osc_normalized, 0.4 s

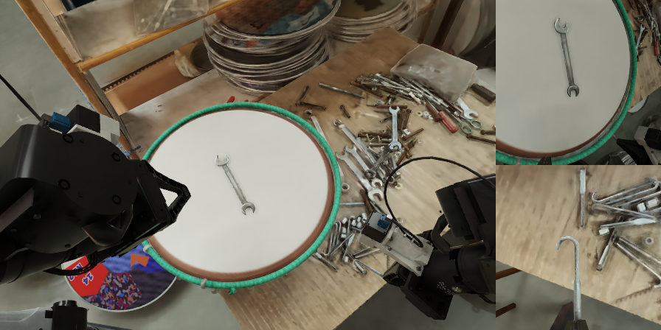R 164 -177 90, 11 44 -89, 90 -42 -10, 3. L 154 119 305, 59 -30 -75, 32 -77 56, 37. Camera -8 -26 655, 53 15 -84, 15 -98 -8

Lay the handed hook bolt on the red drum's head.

[-0.082, 0.076, 0.288, 0.156, 0.226, -0.022, 1.00, -0.055, -0.225, -0.054, -0.193, -0.025, 0.153, 0.21]
